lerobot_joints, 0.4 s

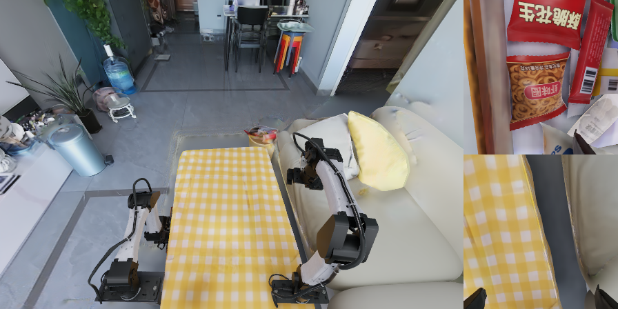R joints -5 95 93 -75 -1 4, 343 -336 615, 24 0 -97, -14 -99 -3, 91. L joints 3 175 61 40 11 -7, 304 298 77, 28 -17 -94, 11 -97 21, 56. Camera -119 -42 1275, 69 -1 -72, 1 -100 2
{"right_j1.pos": -5.4, "right_j2.pos": 94.7, "right_j3.pos": 93.1, "right_j4.pos": -75.1, "right_j5.pos": -0.8, "right_j6.pos": 3.5, "right_grip.pos": 99, "left_j1.pos": 3.3, "left_j2.pos": 175.3, "left_j3.pos": 60.6, "left_j4.pos": 40.2, "left_j5.pos": 11.4, "left_j6.pos": -6.6, "left_grip.pos": 61}

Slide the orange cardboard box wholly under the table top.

{"right_j1.pos": -5.4, "right_j2.pos": 94.7, "right_j3.pos": 93.1, "right_j4.pos": -75.1, "right_j5.pos": -0.8, "right_j6.pos": 3.5, "right_grip.pos": 100, "left_j1.pos": 4.8, "left_j2.pos": 173.3, "left_j3.pos": 69.7, "left_j4.pos": 28.0, "left_j5.pos": 32.5, "left_j6.pos": -8.1, "left_grip.pos": 61}
